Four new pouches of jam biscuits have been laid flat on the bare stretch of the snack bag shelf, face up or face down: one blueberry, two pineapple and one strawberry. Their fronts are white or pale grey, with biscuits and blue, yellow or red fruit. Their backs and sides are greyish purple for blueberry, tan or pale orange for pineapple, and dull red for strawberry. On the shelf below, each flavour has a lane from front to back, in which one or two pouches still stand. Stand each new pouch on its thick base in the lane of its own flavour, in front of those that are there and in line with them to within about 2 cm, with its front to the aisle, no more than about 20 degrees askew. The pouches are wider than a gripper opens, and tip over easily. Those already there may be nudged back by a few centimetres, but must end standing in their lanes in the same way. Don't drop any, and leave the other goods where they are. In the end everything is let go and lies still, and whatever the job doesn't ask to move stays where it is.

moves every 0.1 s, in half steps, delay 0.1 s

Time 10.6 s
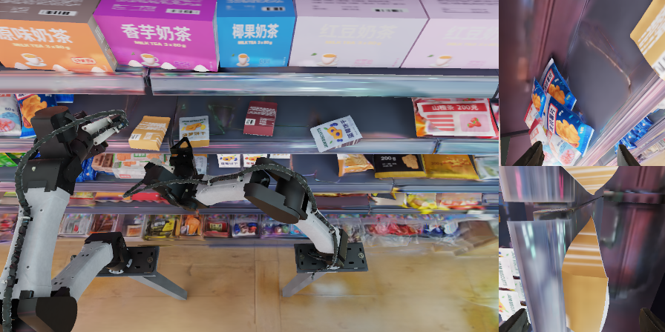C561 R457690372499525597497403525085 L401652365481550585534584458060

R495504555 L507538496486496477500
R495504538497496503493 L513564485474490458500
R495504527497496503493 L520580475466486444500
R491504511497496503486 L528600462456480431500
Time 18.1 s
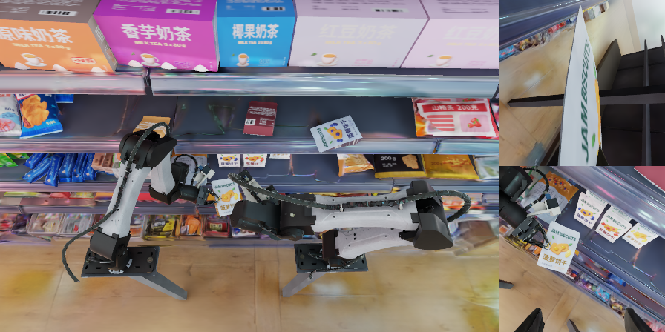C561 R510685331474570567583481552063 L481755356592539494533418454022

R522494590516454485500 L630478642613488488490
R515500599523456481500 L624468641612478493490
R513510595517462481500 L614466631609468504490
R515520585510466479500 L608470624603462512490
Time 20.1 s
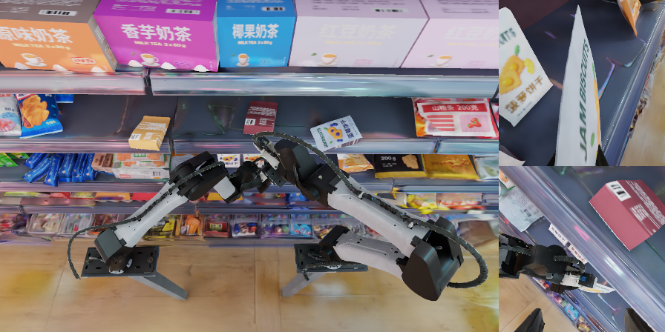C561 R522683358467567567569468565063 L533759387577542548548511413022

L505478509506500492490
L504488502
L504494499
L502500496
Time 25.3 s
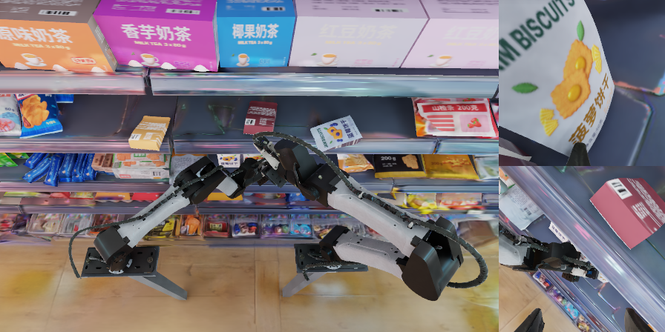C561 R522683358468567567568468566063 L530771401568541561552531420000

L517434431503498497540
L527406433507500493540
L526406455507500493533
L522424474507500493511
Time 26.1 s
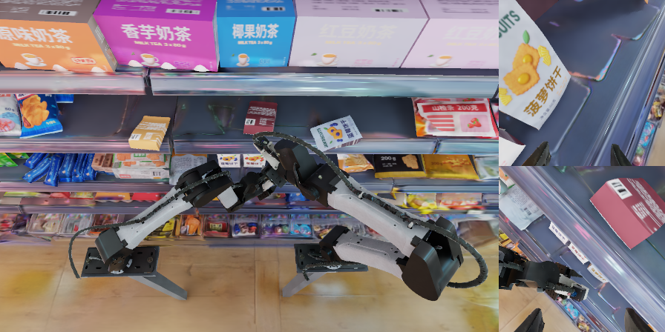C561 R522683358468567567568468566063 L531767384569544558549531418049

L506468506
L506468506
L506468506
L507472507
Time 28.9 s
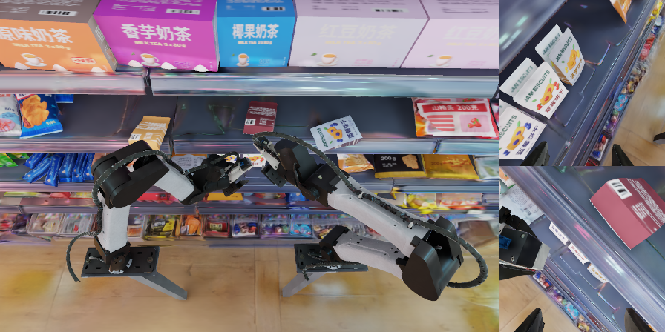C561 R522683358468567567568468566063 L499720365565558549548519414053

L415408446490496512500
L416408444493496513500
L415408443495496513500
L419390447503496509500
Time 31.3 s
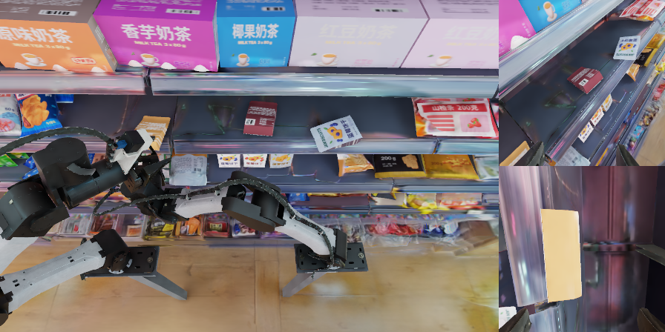C561 R429685365478510597503401511083 L455634334568531567560530426058

R501508501504506493500 L506506497
R507514499503506494500 L506506497
R507518499502506496500 L503506500
R507518499502506496500 L503504500
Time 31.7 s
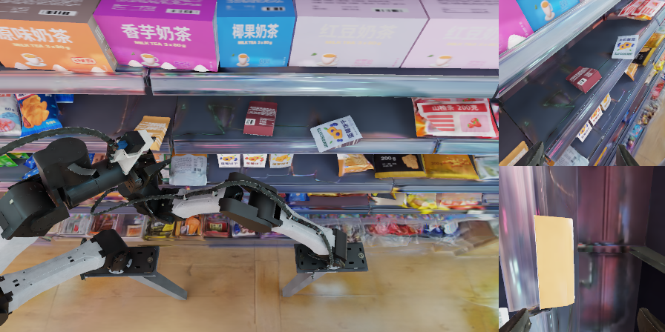C561 R428684365479508597501400509083 L455634334568532566559529425058

R506520497502504496500
R504518499
R503514497
R503510497
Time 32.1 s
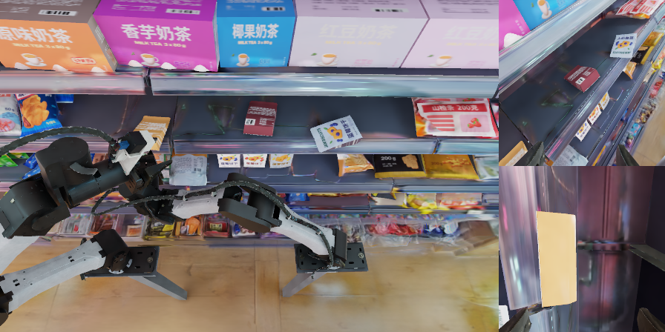C561 R429685366481508598500400508083 L456635334569533565558529424058

R502508496
R500506497
R500508497
R500508497
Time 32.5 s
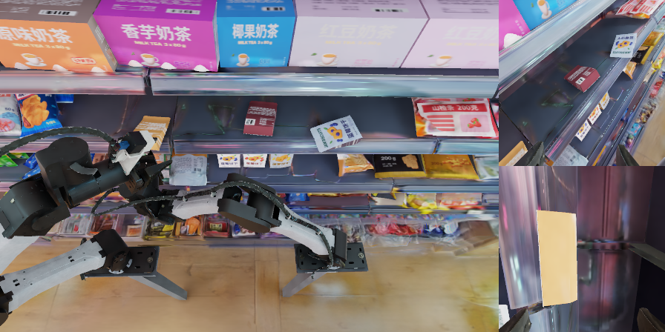C561 R429685365481507598500400507083 L456635334569533565558529424058

R501508499
R500506500
hold
hold
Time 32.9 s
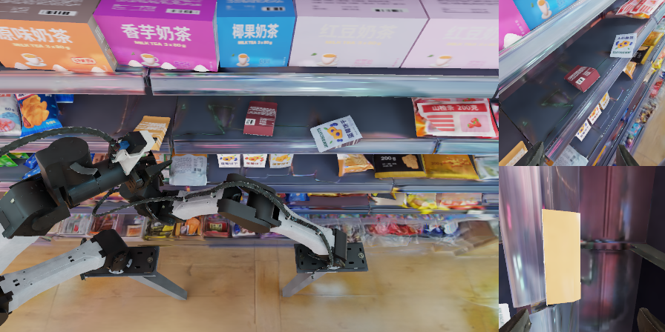C561 R429686365481508598499400508083 L456635334569533565558529424058

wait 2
R494510511497498500500
R491518522496496498500
R486526538494496500500
R480526552496496501500
R481512567496498501500
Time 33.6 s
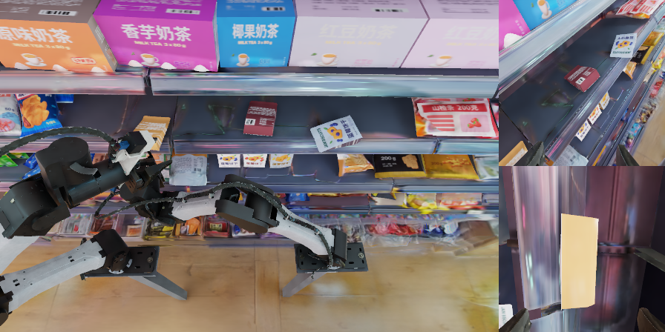C561 R427690366480509598496400509083 L456635334569533565558529424058

R487502576497500500500
R490492568
R490486556500500503500
R491488537501498501493
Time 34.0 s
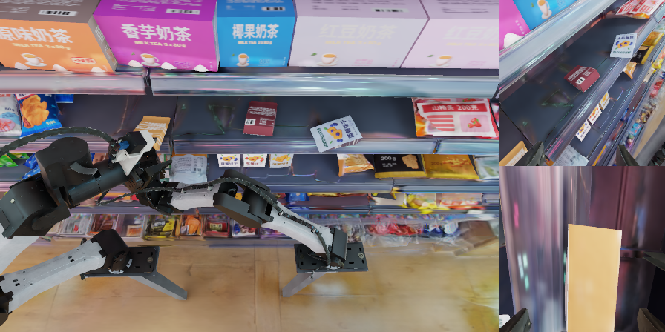C561 R426693376481511598496401510083 L456635334569533565558529424058

R491488525500498500493
R495490518499498501486
R495486518498498504486
R497486520500500506486
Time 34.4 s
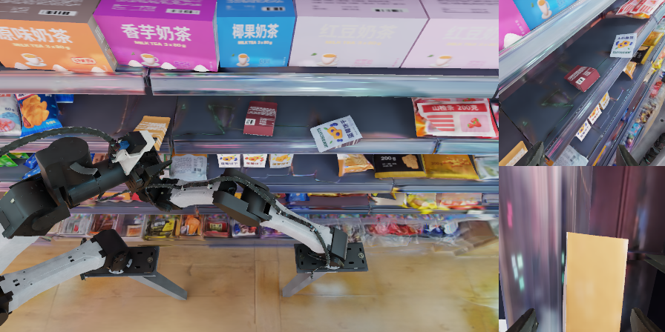C561 R425693378481511598495401510069 L456635334569533565558529424058

R498484521500500506486
R498484521500500506486
R500486520500500506486
R497486514501500504486
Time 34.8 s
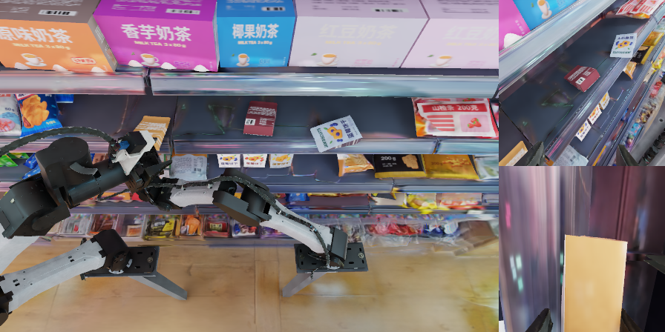C561 R425693378481511598496401510048 L456635334569533565558529424058

R496484507500500503486
R506474497499502501486
R514464486500506500486
R535450467499512487487
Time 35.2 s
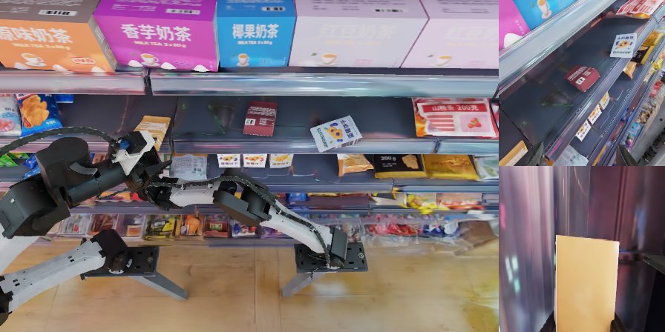C561 R425692379481510598497401510035 L456635334569533565558529424058

R552436445499516476493
R580430413500518456493
R597426390501520446493
R614430382504514435490 L500500500499498499500
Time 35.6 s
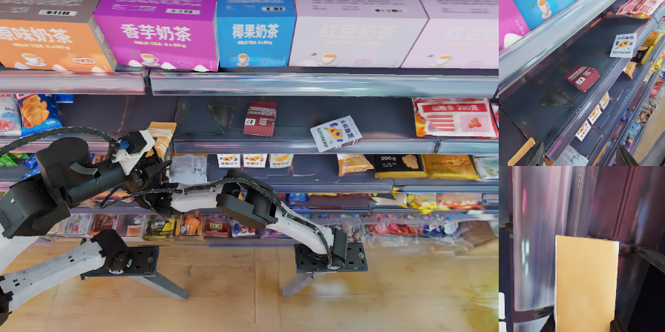C561 R432691369487514598480403511035 L456635334569533565558529424058

R620434385507510429490 L500502500
R632460401506504425490 L510514499484500498500
R639482420505500424490 L518522499473500498500
R650520437500496419490 L541554502450498500500
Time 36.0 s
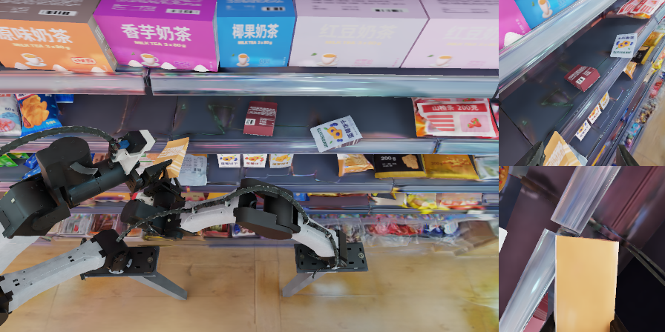C561 R447688349492517598445417510035 L456636334568534565559527424058

R653546448495492416490 L557578501434498500500
R651566455492494414490 L572600497421494504500
R648574458489494411490 L576610496412490506500
R640568458488496412490 L582610491409486506500
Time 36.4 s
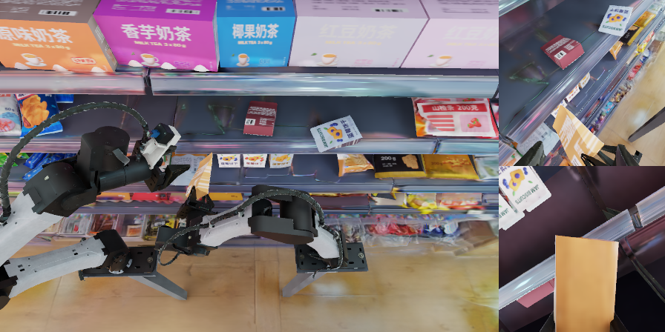C561 R470701340496524597413451508035 L465649337564556552560505420058

R637564458489498411490 L581606489409484506500
R635558456489496411490 L584606484411480505500
R640562455491496406490 L587598481414478505500
R654558455491496404490 L591598479412476506500
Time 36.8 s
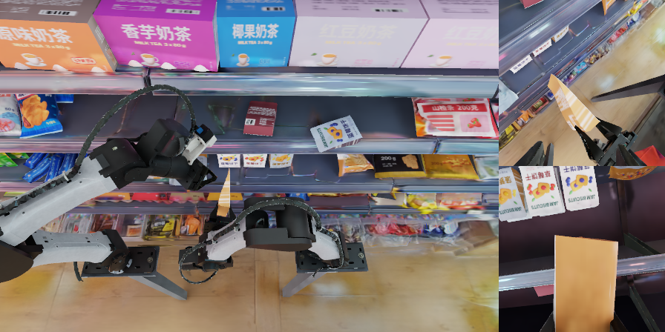C561 R488713332503530595401490506035 L479670338555580526568476431058

R657552455491496404490 L592602481411476508500
R639536464498496414490 L591606479409472509500
R615522473503496422490 L590608478409472509500
R565502485505498448490 L584604481416472511500
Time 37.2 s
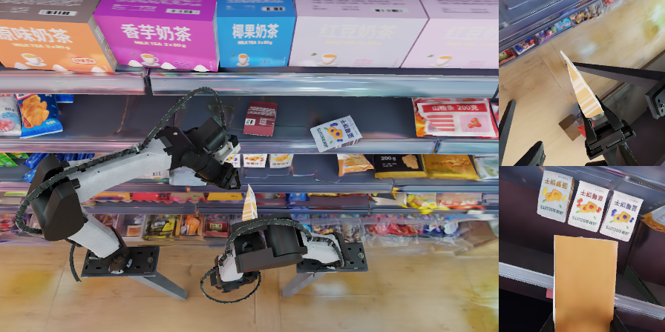C561 R508725324510531595405531500035 L493690339547588496579456457058

R531490492505502468490 L581602483421472512500
R514476500505502479490 L558580483440480510500
R510472502503502480490 L534560481457486510500
R517472503505502479490 L513524479474492505500
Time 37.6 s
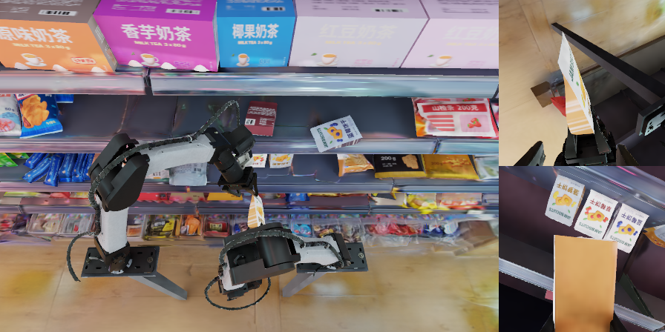C561 R511728322512530595408539499035 L504708339542586471586452483058

R518472505505502479490 L509502483484496501500
R517472503505502479490 L505496485489498500500
R517470503505502479490 L503496486490500501500
R517472503505502479490 L502498487491500503500
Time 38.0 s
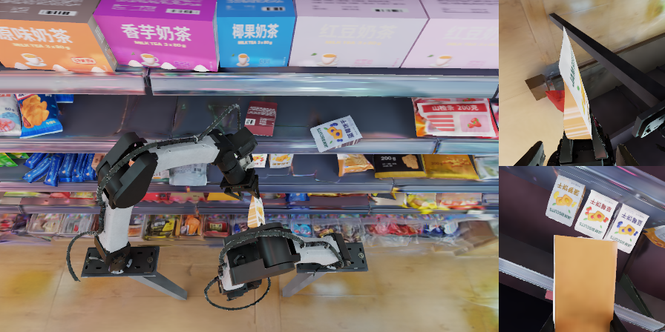C561 R511728322512530595408540500035 L505710338543585468587452488058

R515474505505500482490 L500498486491500503500
R514478503505500485490 L496502487493500504500
R511484503503500489490 L493506487491500505500
R507488502502500493490 L495506491494500506500
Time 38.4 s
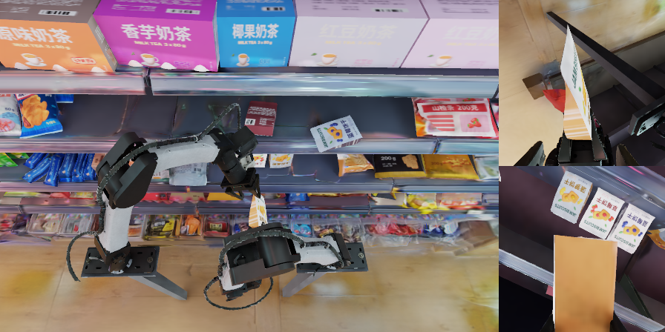C561 R513726322515528595411545500035 L506709338543584467587451489058

R504492502 L496504496
R501494501
hold
hold
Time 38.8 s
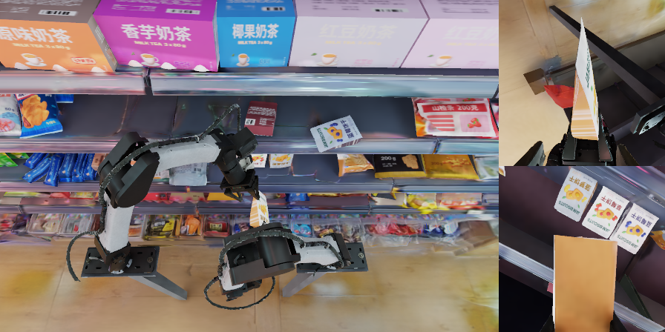C561 R514725323515527595412548501035 L505710337541584465588453491058

hold
hold
hold
hold
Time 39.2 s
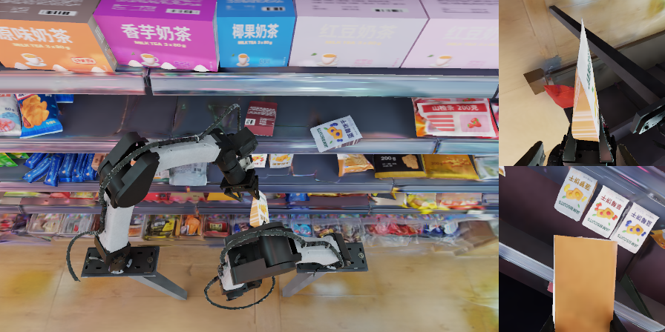C561 R514725323515527595412547501035 L505710337541584465588453491058

hold
L504516499501496501500
L507532496503490506500
L517546492504490504500
L520560483503490506500
L520570481501492507500
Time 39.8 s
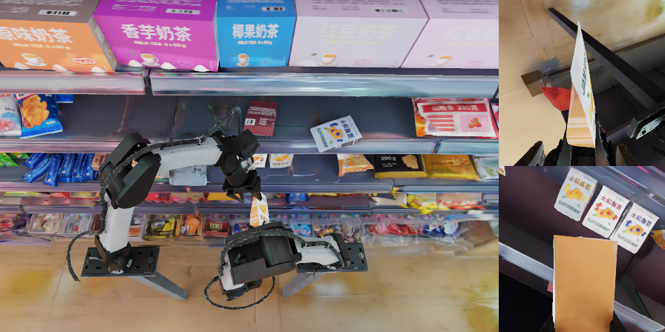C561 R514725323515527595412547501035 L507712336542584466588453493058

L517572481501494507500
L510560485503496506493
L502550487503498506493
L499532490500500503486
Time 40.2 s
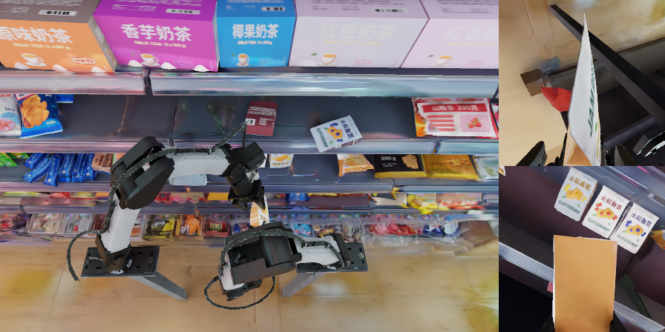C561 R514725323515527595412547501035 L511720332541585466589455495054

L499522493500500500486
L499510501500500500486
L501500507501500499486
R500500500501500499526 L500500506501500499486
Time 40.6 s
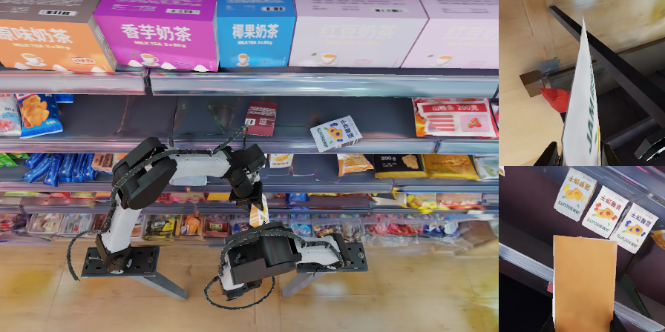C561 R513725322515527595412547501035 L511721332541585466589455495034

R500500500501500499526 L501500504501500499486
R503496492501504499518 L500500503501500499486
R506494483500506497500 L500500503501500499489
R504488463500508500500 L504512510511506495491
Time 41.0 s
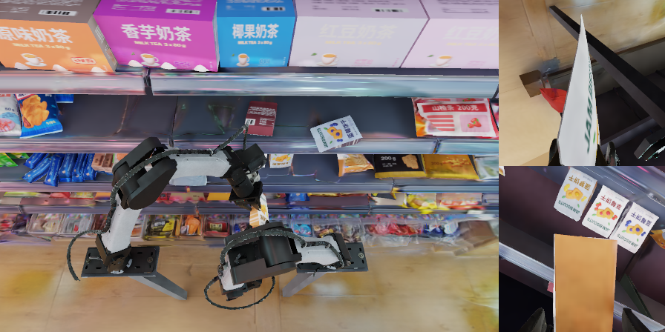C561 R513724322515527595412547501059 L511721332541585466589455495020

R504484444500508503500 L508526517521512491493
R493482438497508523500 L523536530540524478493
R489482442493510542500 L536548538554534470490
R503480477494516561500 L544556546566542465490
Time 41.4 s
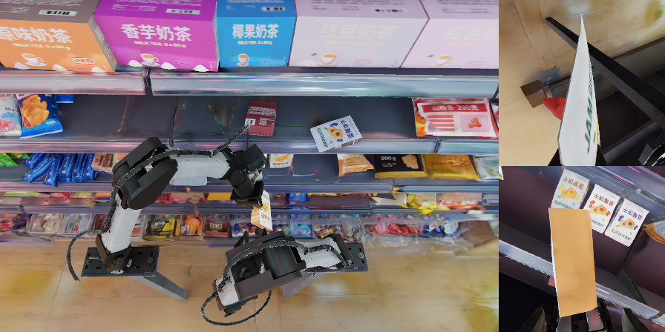C561 R510722314512529595409540500059 L513723335545585472585450485020

R513476505495520573500 L551556554576546461490
R517486515497518555500 L543536542559534469490
R508500509499512537500 L532516530542522477490
R497510503499508523500 L524498522527512485490
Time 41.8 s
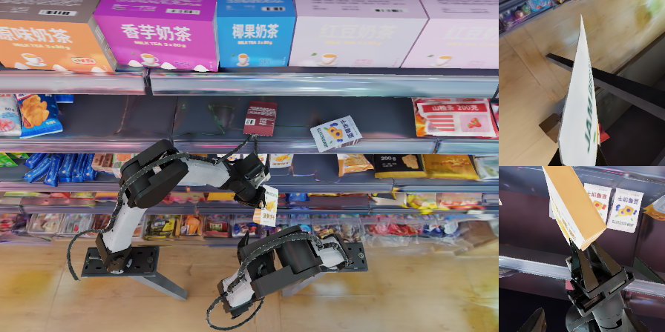C561 R512718313510534594401515505059 L517732339552584485573447457020

R497510500500506514500 L517494515517508489490
R499508501498504510500 L507500507511504495490
R499508501500504508500 L504502504510504496490
R499508501500502506500 L503502503506502497490
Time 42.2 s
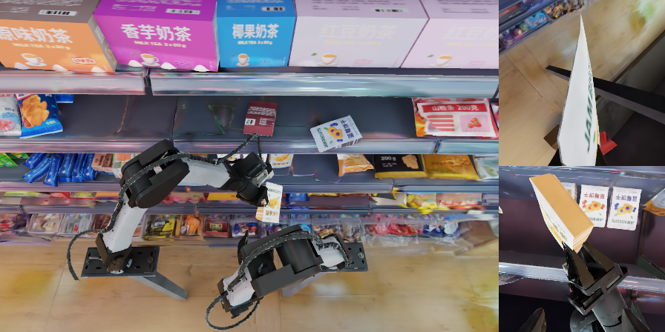C561 R512718313509535593401509506059 L519732342556582489569447451020

R501506501
R501504501
hold
hold
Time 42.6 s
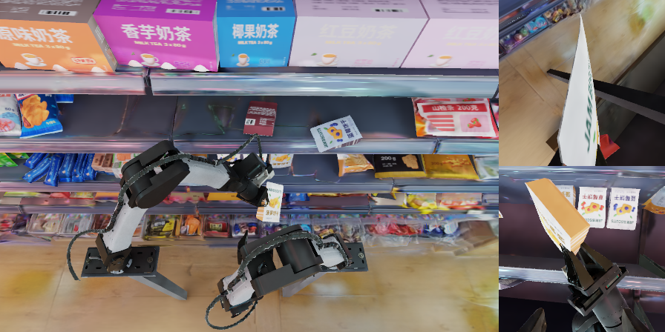C561 R511719313509535593400506507059 L520732342557582490568447449020

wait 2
R504496507498508524494 L511516517523510489490
R508488514495516549494 L525530535544522477490
R507480519493522573493 L535540557564530466490
R497472517492524590500 L541538574574532459490
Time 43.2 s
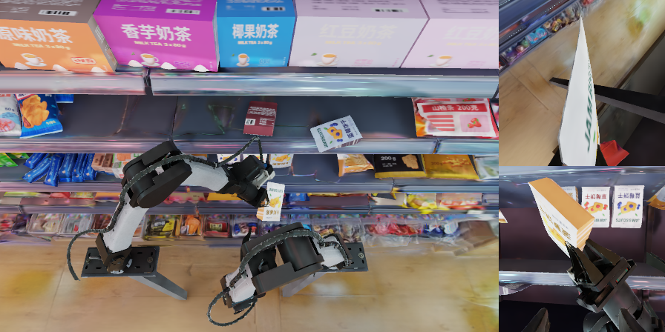C561 R514718316510536593401497512054 L521735344560580495562449440020

R488470514492522599495 L548522579578536451490
R490472515495522599500 L552506580582538444490
R491470514495522602495 L557488589585538438490
R488468514495520602500 L562474591589538437490
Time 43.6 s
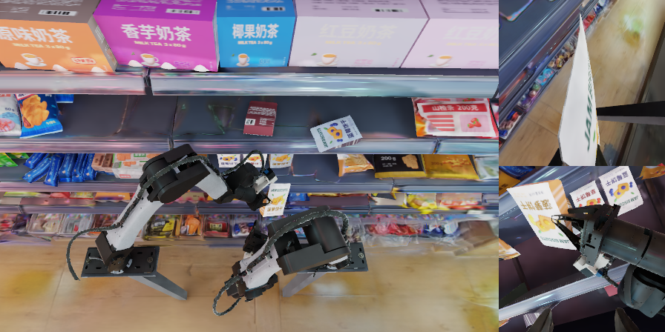C561 R516714319504543590413457524048 L524746352573568507541464416020

R488466514496520603495 L553484587586538443490
R487464515496518606500 L546490589587538447490
R488464517496518606495 L532506591577538462490
R490462518496520606500 L518524588567536477490
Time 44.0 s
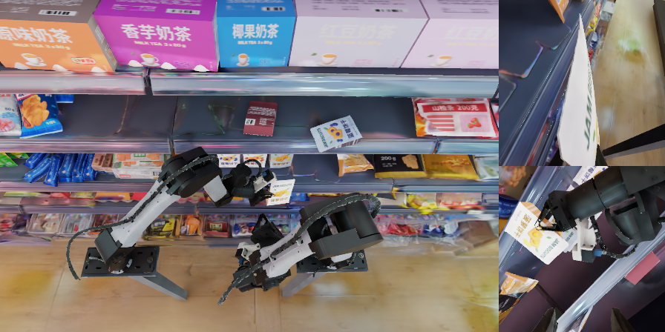C561 R519710322494544589443425533043 L529754364587547513521490403020

R490460518498520607495 L512510582554528487490
R490460518496522609500 L510492574543522490490
R491462520495524607495 L509482547527516494490
R492460521495524607500 L508484528517512495490
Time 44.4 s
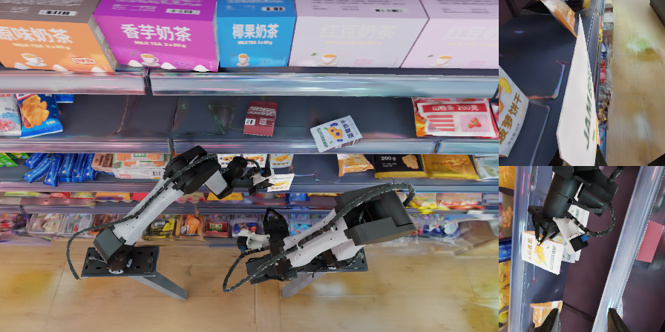C561 R522706325484541590485409539037 L530758378591538515510514402020

R492460524495528607495 L504494510509510497490
R494462525493528609500 L501500501501508499490
R492462527492532607495 L503498500
R492460527492534607500 L504494502497502497490
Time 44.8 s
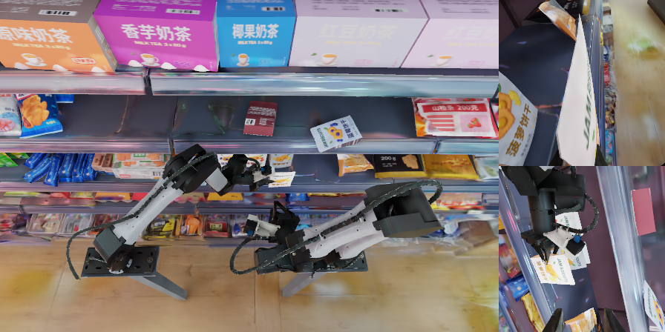C561 R525703330480536591530414541032 L531757380592537514507519402020

R485462528488536606495 L504494504
R484468529483536604500 L504492504
R478458535483536607495 L504492504
R467448537483536610500 L504492504
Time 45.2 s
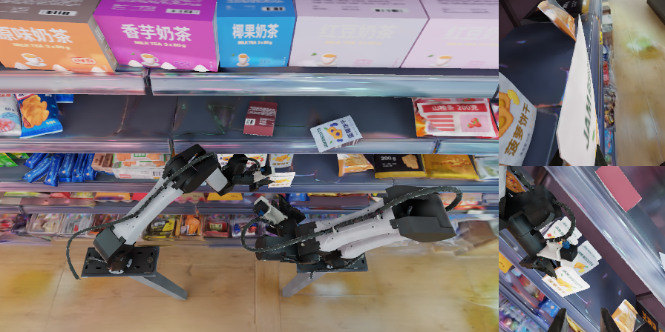C561 R527700335484533593570438534026 L531757379592537514507519402020

R461444543482536611495 L504492504
R456442547483534610500 L506492503
R451440555483534610495 L506494503
R445442561486534607500 L503496503
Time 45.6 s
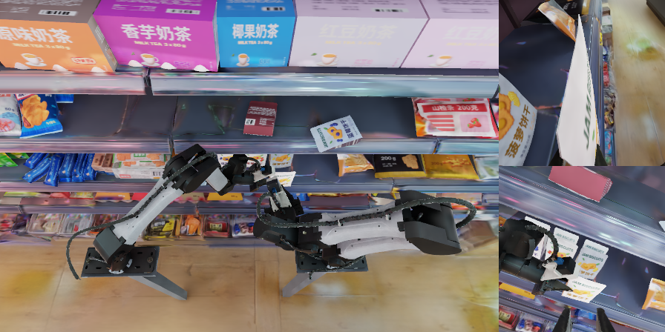C561 R528696342492534594595474518020 L531756380592537513507519402020

R443440571488532609495
R442438575492530610500 L497504500
R443432582495528613500 L497504500
R440424588499526617500 L496504501
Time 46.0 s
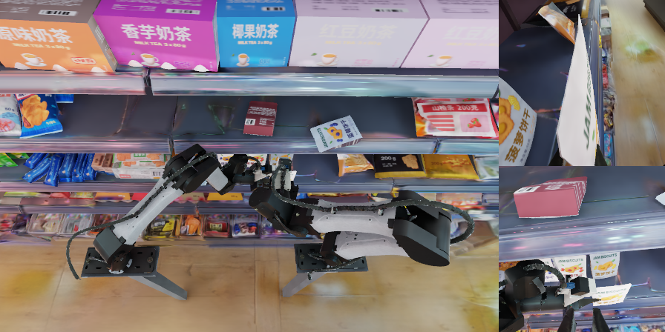C561 R526693353499539592599515495016 L532756380593536513506518402020

R438422595502524617495
R440422599504522618495
R443422599509520616495
R443420599512518616500
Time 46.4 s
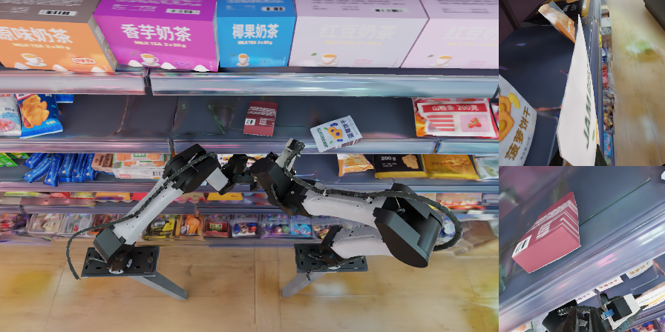C561 R523689367499543590579555474010 L532756380592536513507518402020

R444418598513518618500
R445414599514518616500
R451414596515516608500
R457418594516516598500
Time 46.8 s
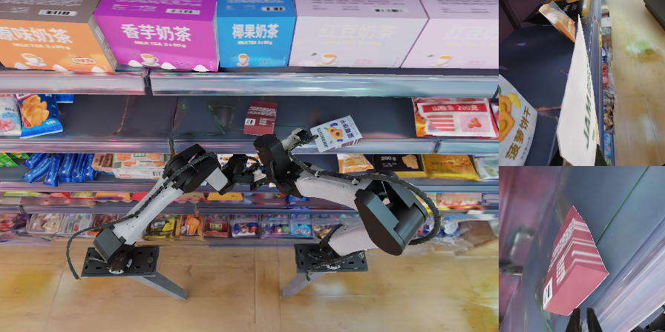C561 R520686382496542590542583463007 L532756380592536513507518402020

R464428573517510575495
R468438553516506554495
R470440532516500537500
R471438525518496527500
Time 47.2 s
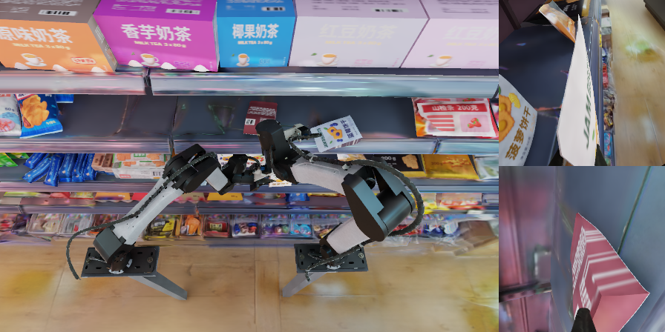C561 R519684391493542591514590460000 L532756380592536513507518402020

R474438519519496523500
R476440518519496520500
R476440518518496519500
R476442518518496519500
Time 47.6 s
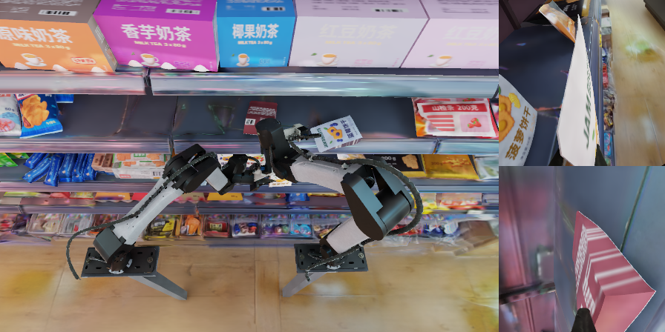C561 R518684391492541591510591460000 L532756380592536513507518402020

R480446517518496516500
R486458511514496512500
R491472505510498507500
R496482504506498503500
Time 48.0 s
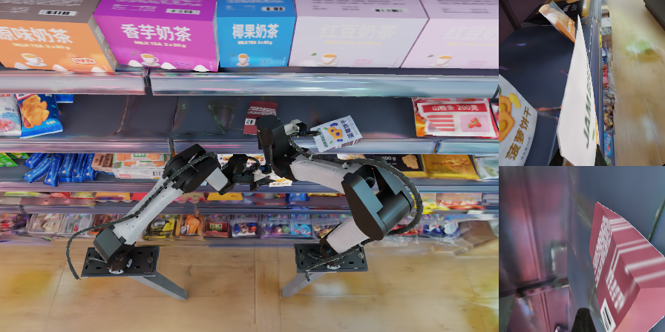C561 R516679393489535593505594465000 L532756380592536513507518402020

R499488501
R500492500
R501496499
hold
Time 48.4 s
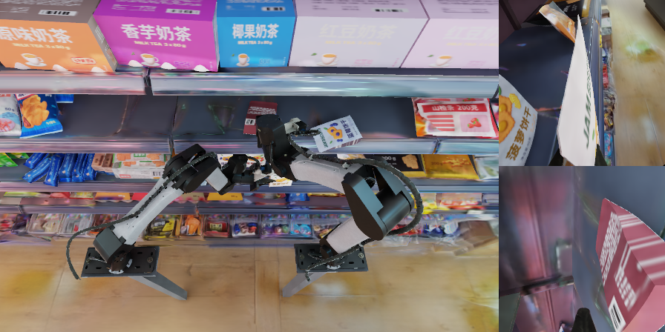C561 R515677394487533593504594467000 L532756380592536513507518402020

hold
hold
hold
hold
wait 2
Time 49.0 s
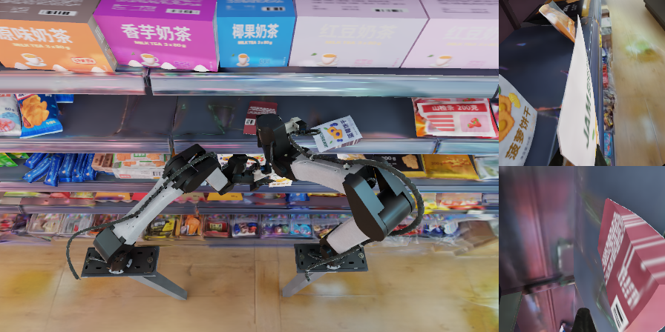C561 R515677394487533594504594467000 L531756380592536513507518402020

hold
L500506506500502500490
L500512511499504501490
L505512526
L509506541
L514504550500500500490
L516506551
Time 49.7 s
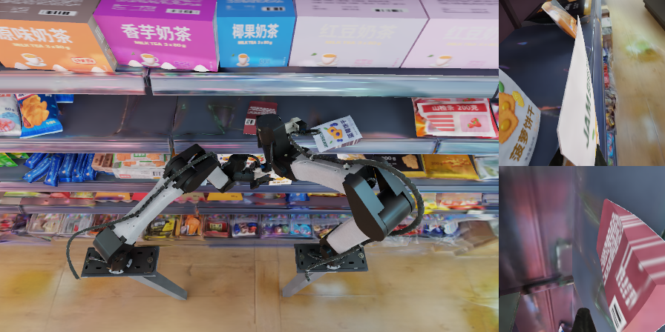C561 R516677394487533593504594467000 L532757384593535513506518402020

L513518540500500500490
L508528528
L504532516500502503490
L503530509
